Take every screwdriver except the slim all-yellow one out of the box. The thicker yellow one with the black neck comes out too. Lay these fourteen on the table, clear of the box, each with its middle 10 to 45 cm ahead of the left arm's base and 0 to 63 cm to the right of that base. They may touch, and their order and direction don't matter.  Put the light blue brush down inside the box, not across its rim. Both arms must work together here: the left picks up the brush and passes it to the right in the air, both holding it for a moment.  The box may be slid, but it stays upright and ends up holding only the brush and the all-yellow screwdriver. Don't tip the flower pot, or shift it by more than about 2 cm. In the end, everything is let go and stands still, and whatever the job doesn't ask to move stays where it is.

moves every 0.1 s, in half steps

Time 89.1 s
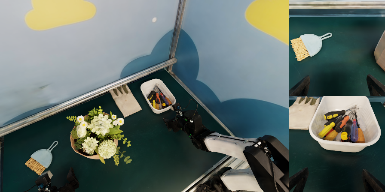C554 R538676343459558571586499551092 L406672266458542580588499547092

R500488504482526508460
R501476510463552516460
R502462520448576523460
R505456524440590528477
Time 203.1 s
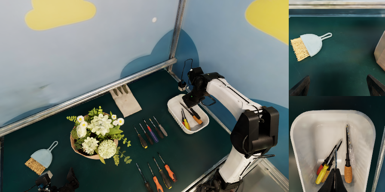C554 R560665352495599511586498550004 L406672266458542580588499547092

R397472383496494500497
R413480399
R426480420501504503497
R457478454503508502497
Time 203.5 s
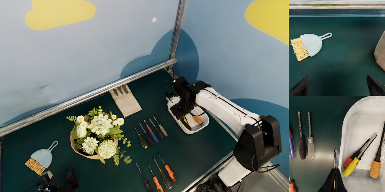C554 R544665336495600507583500556004 L406672266458542580588499547092

R484478479505508503497
R501478494505510503497
R505478496506508501497
R505476496505506503497
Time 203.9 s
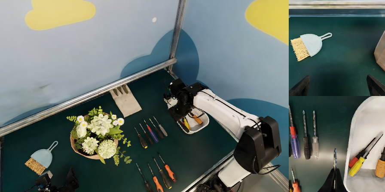C554 R542665334496600507584500555004 L406672266458542580588499547092

R505476496505504503497
R504478498505504503497
R502488497
R504498498
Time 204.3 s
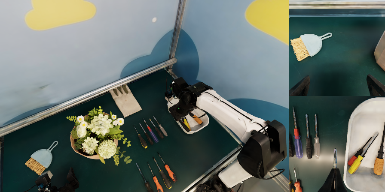C554 R542661335494599510585500553004 L406672266458542580588499547092

R502504497
R501504498
hold
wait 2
R489508463
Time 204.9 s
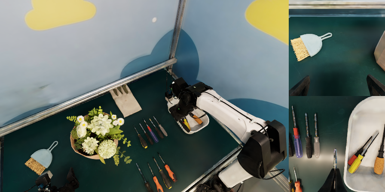C554 R542662334495599510585500553004 L406672266458542580588499547092

R480512426
R467516377
R450510355505502503497
R445512348509506505497
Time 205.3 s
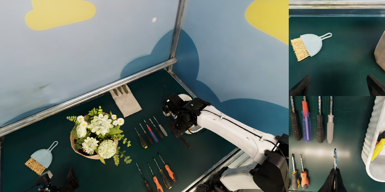C554 R539665312497600507583499556004 L406672266458542580588499547092

R445516351508512507497
R456544380506516506497
R465568408506518506497
R477592456506518506497
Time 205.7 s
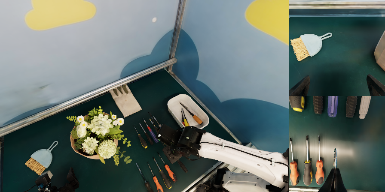C554 R534674290498600507583497556004 L406672266458542580588499547092

R478602490508516507497
R474586513508512509497
R469572517508506509497
R469540517507502511497
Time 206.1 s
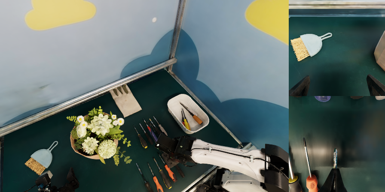C554 R535688288499600508586497551004 L406672266458542580588499547092

R470518515508500509497
R477504512505500507497
R484504507
R491504504502498501538
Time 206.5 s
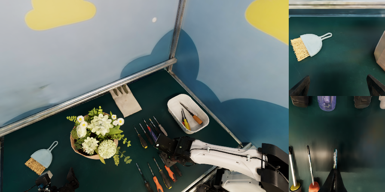C554 R532688290496599510587499550009 L406672266458542580588499547092

R492506502502498501538
R494470503502498501526
R495436501
R495384504
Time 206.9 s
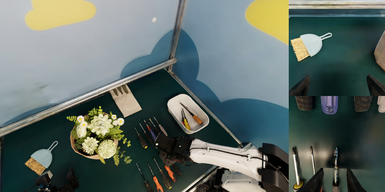C554 R532687290496599510586499550041 L406672266458542580588499547092

R498346503
R537354528501498491494
R582384550497498477494
R628444574491496463500
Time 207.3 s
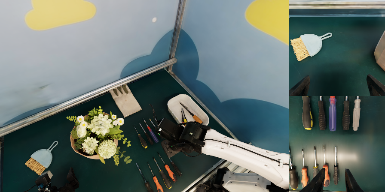C554 R532663298493599514588499548035 L406672266458542580588499547092

R644482586490490457500
R641504588490482457500
R631508594491478460500
R623502603493476464500
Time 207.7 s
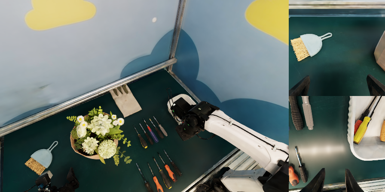C554 R554664314513599508587484547035 L406672266458542580588499547092

R620498608494476466500
R621498611494476466500
R620500613495476465500
R605498602496478470500
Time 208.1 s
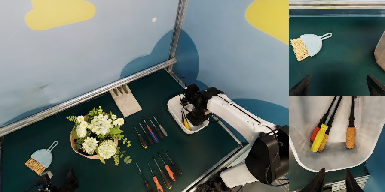C554 R573666331529596506581473552035 L406672266458542580588499547092

R590496589499480474500
R556492555498484483500
R529490530500486488500
R511490513499490495500
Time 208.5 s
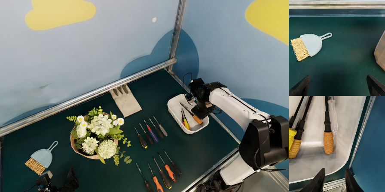C554 R582666339536593507575467557035 L406672266458542580588499547092

R508492507499494497500
R504492505
R503492506
R501494505
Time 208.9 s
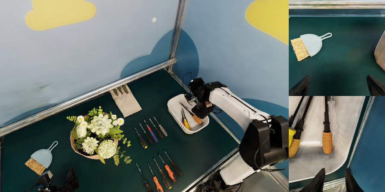C554 R582666340537593508574466558035 L406672266458542580588499547092

R502496501
hold
R500502496
R502502497
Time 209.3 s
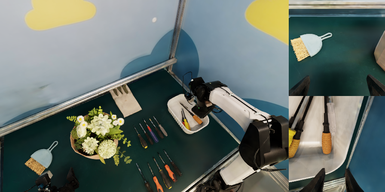C554 R582665341537593508573466559035 L406672266458542580588499547092

hold
hold
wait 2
R502530497492508509500
R505562496486516520500
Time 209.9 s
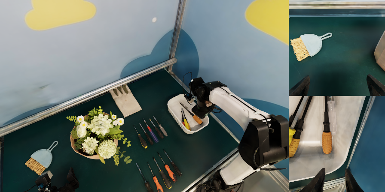C554 R583667340536593505574468559035 L406672266458542580588499547092

R503590495487514518500
R498602496494510515500
R489576496498504511500
R485546505504502509500
